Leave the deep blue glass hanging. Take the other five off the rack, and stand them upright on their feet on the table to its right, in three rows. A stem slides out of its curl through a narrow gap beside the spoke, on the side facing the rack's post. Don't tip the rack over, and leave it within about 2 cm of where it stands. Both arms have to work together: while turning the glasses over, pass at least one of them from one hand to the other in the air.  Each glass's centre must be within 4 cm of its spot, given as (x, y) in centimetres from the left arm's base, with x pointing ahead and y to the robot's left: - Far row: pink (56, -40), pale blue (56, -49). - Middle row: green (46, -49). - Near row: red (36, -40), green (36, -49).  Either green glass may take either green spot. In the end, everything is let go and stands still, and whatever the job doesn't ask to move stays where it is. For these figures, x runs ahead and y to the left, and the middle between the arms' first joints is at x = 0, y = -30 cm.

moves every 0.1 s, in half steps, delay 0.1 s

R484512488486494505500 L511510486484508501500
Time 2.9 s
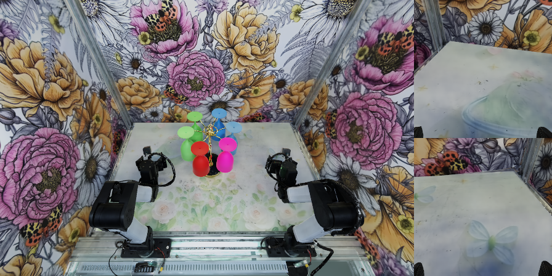C549 R595691383519529594598497481094 L428688385476524594597506524093

R468526476473488509500 L522520471472518501500
R452500464469482514500 L531478456474524501500
R439468458473478519500 L537438448484530501500
R430426457480474523500 L543412434489532502500
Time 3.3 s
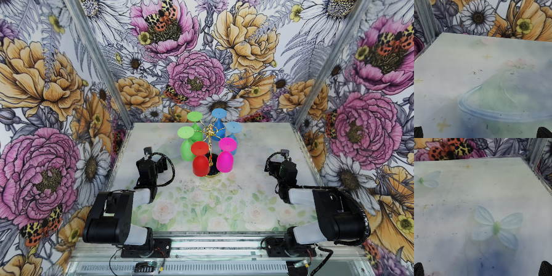C549 R591692379514539591599498486094 L431686381483531593598507516093

R427406454485474523500 L546404430487536500500
R426408446480474523500 L555408421483538502500
R426416439476472522500 L563418415478540503500
R431424429473474522500 L564434406472540504500
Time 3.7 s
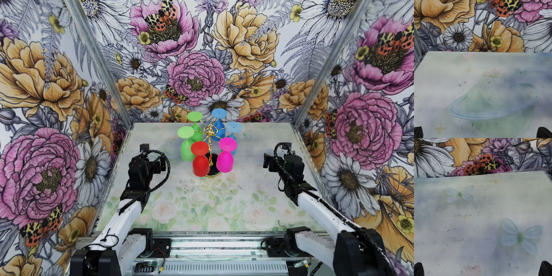C549 R581671374498539592600507499094 L437665370498529596600507500093

R435424423473474522500 L565446401468538506500
R439418418476474522500 L564446400468536506500
R442410418479474521500 L562442402470534507500
R443404416483476519500 L571432421471532508500
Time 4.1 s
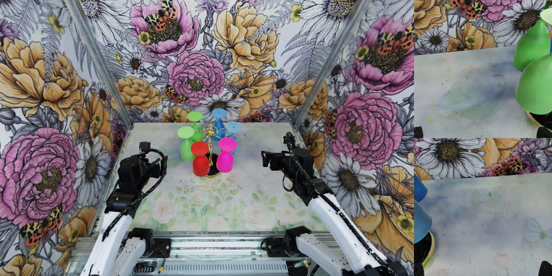C549 R571654365481543588598518512094 L447650357515536592598507482093

R443402416484476521500 L580426438474532508500
R447400424488476519500 L594424463478530509500
R453400436492478517500 L598436487480526510500
R464418452497484513500 L584458501483516509500
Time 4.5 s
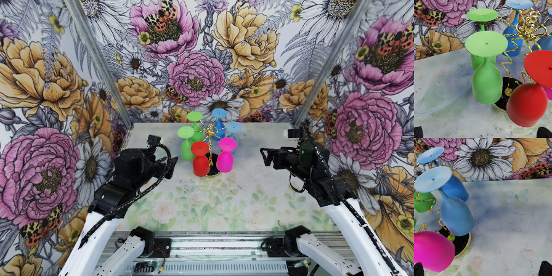C549 R562634354466542584593527524094 L464633348534543583591508459093

R475442466500488510500 L561468506488506506500
R485462476500492507500 L541476506493498502500
R491468483501494506500 L528470503498496499500
R491468486502494507500 L516470502
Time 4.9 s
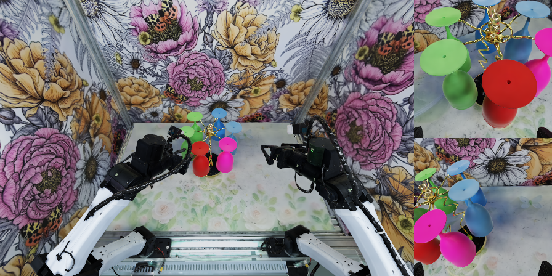C549 R559624349459539583590530530094 L477630350539552576586508450093

R491478488501496506500 L512474504501498498500
R493486492 L512478501
R495490494 L516476499504500498500
R496488495 L514478498504502498500
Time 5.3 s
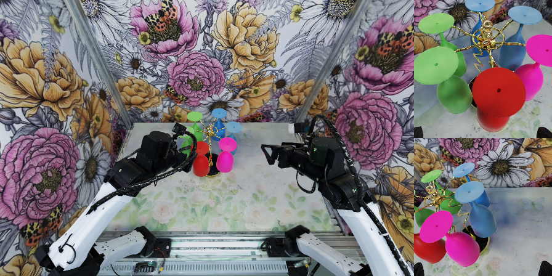C549 R558622349458538582590531532094 L481628350540553575585508449093

R496488495 L510478500
R496486495 L512476501505500496500
R496488495 L514476501505502496500
R495492496 L512476501
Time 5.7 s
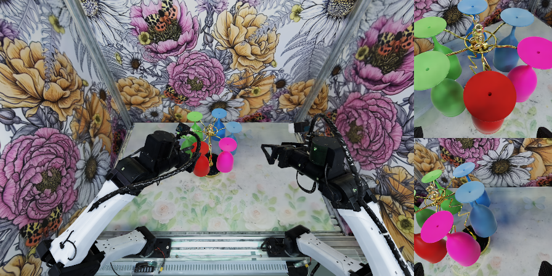C549 R558621348458538582590531532094 L484627349542553574584508446093

R497498498 L506476502505500496500
L502476501505498496500
L498478503505498496500
L498478503505498496500
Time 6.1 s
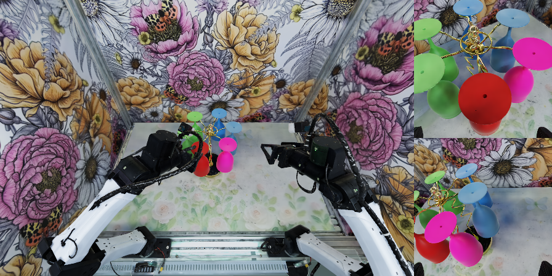C549 R558620348457538582589532532094 L485627349543553573583508445093

L498480503505498496500
L499480502
L499484502
L499488502
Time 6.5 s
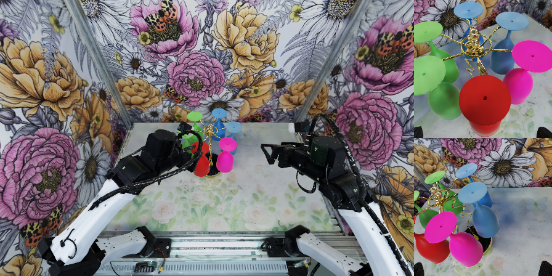C549 R558620348457538582589532532094 L485625349543552574584508446093

L499494502
L499496502
L500496500
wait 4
L500514500488490503500
L501530498476480509500
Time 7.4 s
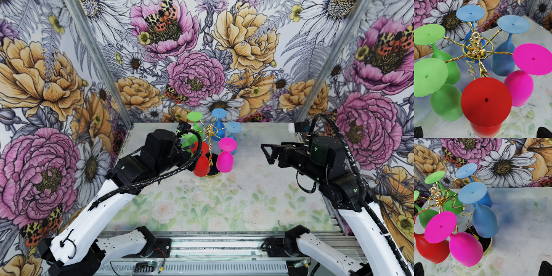C549 R558620348457538582589532532094 L485624350542551575584508447093

L530534500468482516500
L552542502463486519500
L548542499468490519500
L546536500472492517500
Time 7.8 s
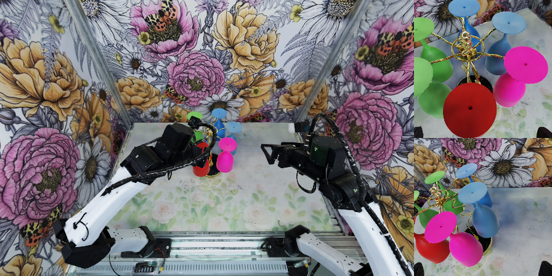C549 R558620348457538582589532532094 L494625351538560571586505450093

L546528500478494516500
L552518502482496514500
L547524501482496514500
L520530497483496515500
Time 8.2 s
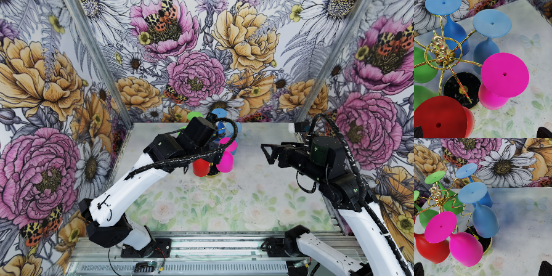C549 R558620348457538582589532532094 L506625353536566566586503450093

L510526497487496513500
L508522496490498513500
L514518498493500510500
L516522499493500510500
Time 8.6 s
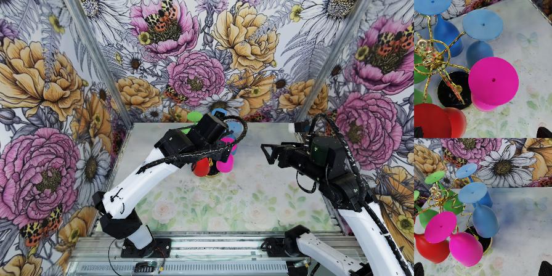C549 R558620348457538582589532532094 L511625353535568564587502450093

L510526500493500512500
L508522499493500512500
L507520500494500511500
L506520499494500511500
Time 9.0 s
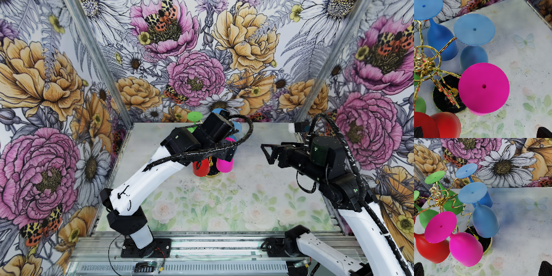C549 R558620348457538582589532532094 L514624354536568564586502449093

L504522498494500511500
L501524498494498511500
L497526498493498512500
L491526498493498512500
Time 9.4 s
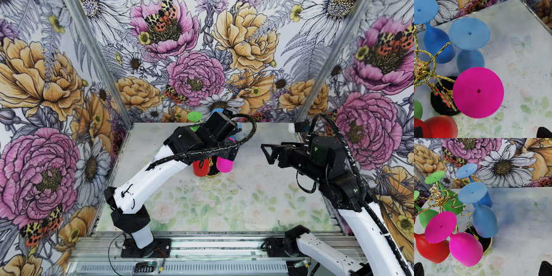C549 R558620348457538582589532532094 L516624354537568564586502449093

L490526497493498512500
L490526497493498512500
L490524497494498511500
L492522497496500509500
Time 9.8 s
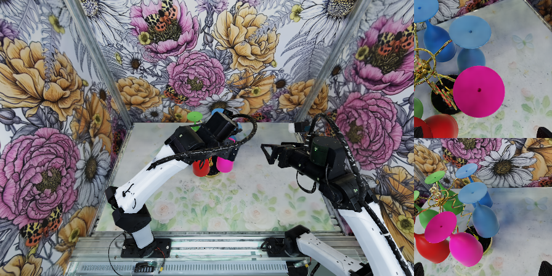C549 R558620348457538582589532532094 L516625354535569563586503449093

L494516498495500506500
L496512499
L497510500
L500506500
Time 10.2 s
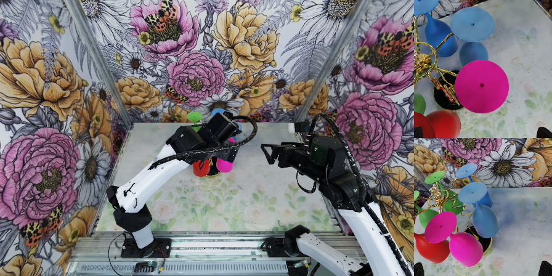C549 R558620348457538582589532532094 L515627354533571562586504450093

hold
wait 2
L516500522505502494500
L532502544510502487500
L538524556508502489500
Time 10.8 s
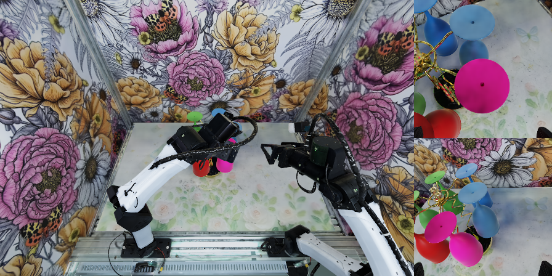C549 R558620348457538582589532532094 L516628354533571562586504450093

L537540561505500494500
L534542551
L532536544502502497500
L525526534
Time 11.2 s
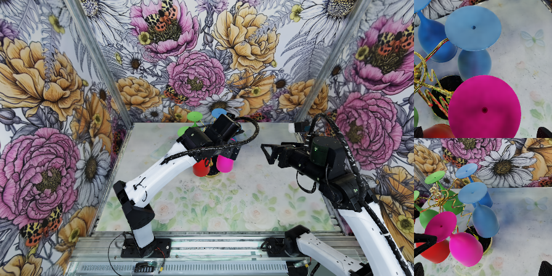C549 R558620348457538582589532532094 L519636362531571562587505451093

L521518529502502497500
L516516522
L514516518501502498500
L510510513
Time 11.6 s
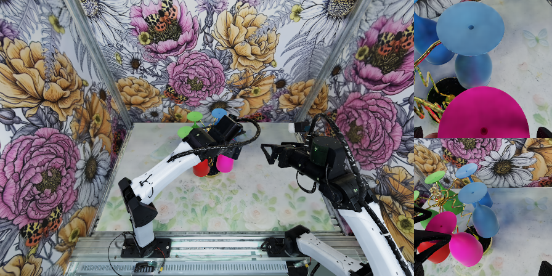C549 R558620348457538582589532532094 L521640365531572562587505451093

L509504512
L507500510
L507500508
L506500509
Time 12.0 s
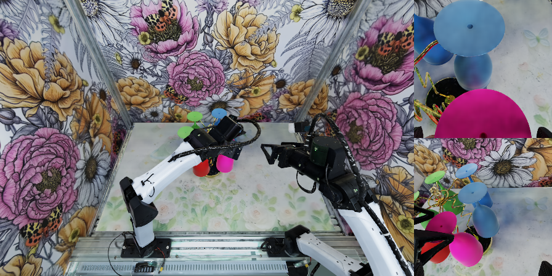C549 R558620348457538582589532532094 L522641365531572562587505451093

L507500508
L505500506
L505500504
hold
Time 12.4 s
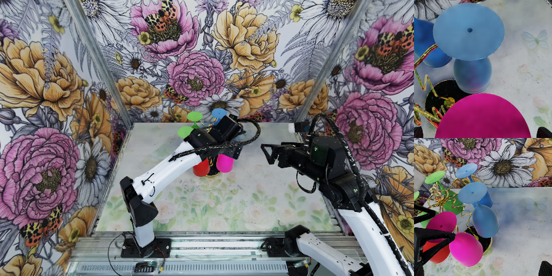C549 R558620348457538582589532532094 L522641366532571563587505451093

hold
L500500500500500500460
L499500502500500500460
L497500500500500500460
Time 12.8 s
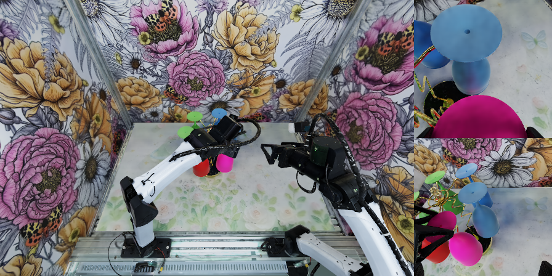C549 R558620348457538582589532532094 L523641366532571562587504450074

L497500500500500500460
L498500499500500500460
hold
L506490489492504494490
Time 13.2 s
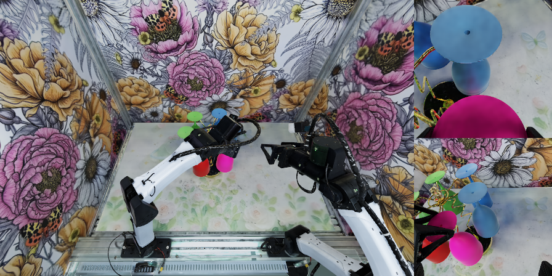C549 R558620348457538582589532532094 L523641367533571563587504450074

L513478480484506485490
L512456481481508473490
L507438485480508460490
L491442498482504458490
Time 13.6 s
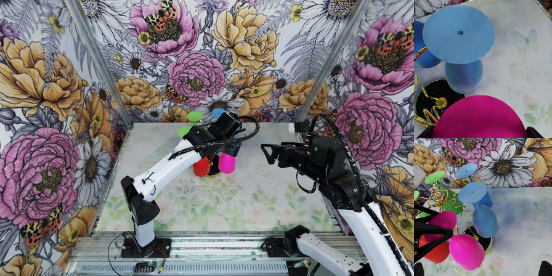C549 R558620348457538582589532532094 L524639366539572557585496448074

L480452507482500461490
L473454509489498469490
L472454507495500474490
L477454500500502480490
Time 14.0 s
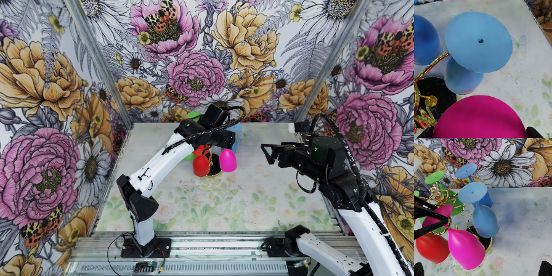C549 R558620348457538582589532532094 L519638371546573551585480452074

L478456499503502482490
L482458497505502486490
L484460495506502489490
L485458496507502490490
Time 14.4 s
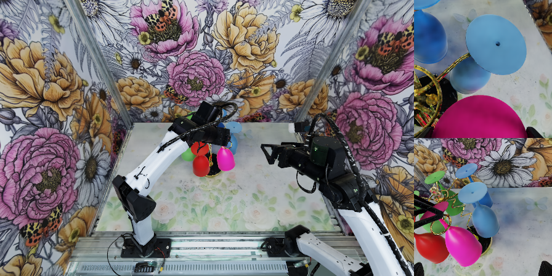C549 R558620348457538582589532532094 L515638373548573549585475454074

L484460495509504492490
L489460492509504492490
L487460490509504492490
L489460492509502492490
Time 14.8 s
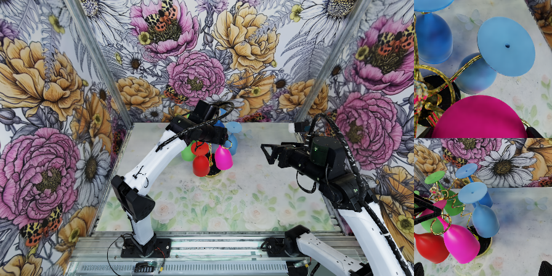C549 R558620348457538582589532532094 L513638374548573549585475454074

L486464489508502493490
L486468489508502493490
L490468487508502493490
L494464488509502492490
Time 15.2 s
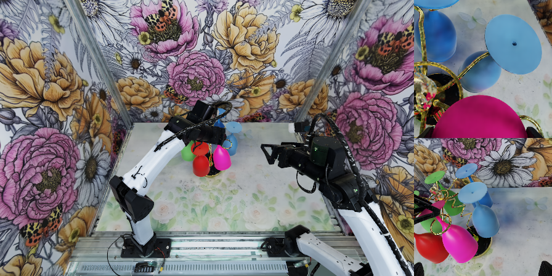C549 R558620348457538582589532532094 L511639374547574549586475455074

L498460489509502492490
L498460489509502492490
L498460489509502492490
L498460489509502492490
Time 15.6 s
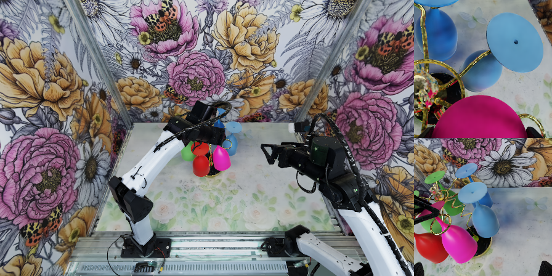C549 R558620348457538582589532532094 L511639374547574549586475455074

L499464492508502493490
L501474496505502494490
L503488500
L504494501
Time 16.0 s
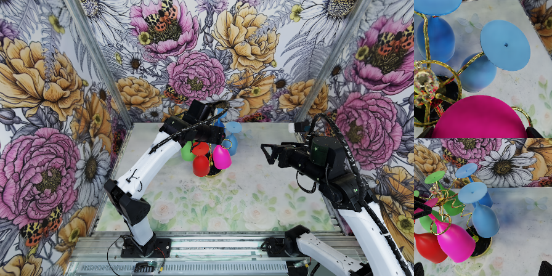C549 R558620348457538582589532532094 L510635372550571550585474453074

L503494502
L500496503
L500496503
hold
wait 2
